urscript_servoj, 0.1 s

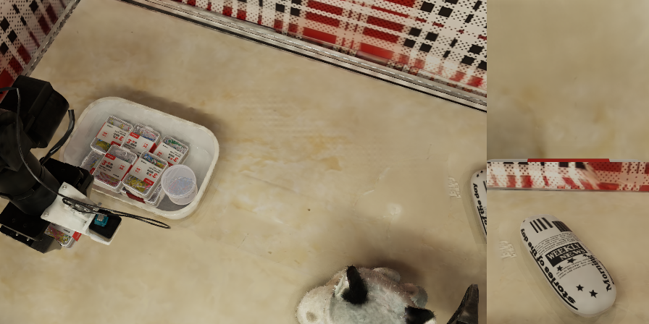R joints 3 90 15 63 4 -2, 378 -303 110, 98 -4 -22, -3 -100 5, 90. L joints 4 95 72 -70 6 98, 278 308 104, -5 -12 -99, -100 6 4, 68. Camera 169 -13 787, 38 16 -91, 36 -93 -1
servoj([0.0442, 1.5682, 0.2658, 1.0937, 0.0740, -0.0262]) # right
rq_move(0) # right
servoj([0.0747, 1.6530, 1.2575, -1.2282, 0.1101, 1.7032]) # left
rq_move(63) # left

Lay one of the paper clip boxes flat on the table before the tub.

servoj([0.0545, 1.5762, 1.0825, -1.0513, 0.1240, 1.6586]) # left
rq_move(114) # left
